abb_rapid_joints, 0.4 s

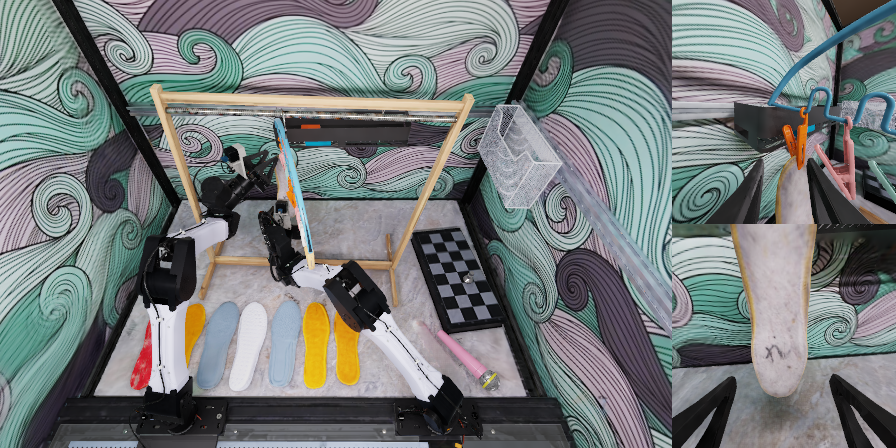R joints 46 151 114 39 50 1, 548 92 155, 100 -5 2, -5 -100 -3, 91. L joints -7 130 95 61 34 -17, 597 131 329, 67 -65 36, -71 -70 4, 42. Camera -129 -61 880, 65 0 -76, 0 -100 0
T_ROB_R: MoveAbsJ [46.2,151.1,113.5,39.3,49.5,0.5], vmax, fine, tool0;
T_ROB_R: g_MoveTo 91.4;
T_ROB_L: MoveAbsJ [-7.0,130.1,94.7,60.7,34.3,-17.4], vmax, fine, tool0;
T_ROB_L: g_MoveTo 42.0;

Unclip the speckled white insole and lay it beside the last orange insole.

T_ROB_R: MoveAbsJ [46.1,152.0,113.7,39.9,47.3,0.7], vmax, fine, tool0;
T_ROB_R: g_MoveTo 92.0;
T_ROB_L: MoveAbsJ [-7.0,130.6,95.1,60.7,34.4,-17.8], vmax, fine, tool0;
T_ROB_L: g_MoveTo 43.2;
